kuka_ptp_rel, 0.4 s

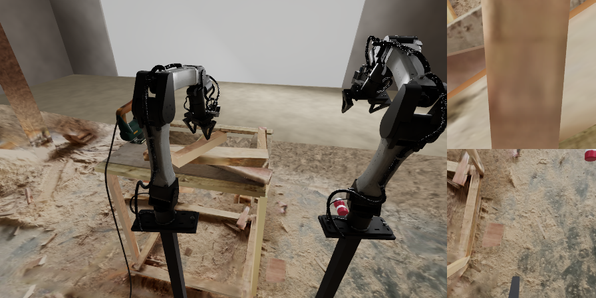R joints -13 77 98 -85 -5 -12, 272 -356 1004, 45 -1 -89, 0 -100 1, 94. L joints -16 93 88 -79 1 21, 298 223 884, 11 -4 -99, -60 -80 -3, 75. Camera -511 97 1292, 86 4 -51, 4 -100 0

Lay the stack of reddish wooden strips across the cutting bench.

L: PTP_REL {A1 -0.02, A2 2.37, A3 2.54, A4 -2.31, A5 0.08, A6 0.24}
L: GRIP(73.9)
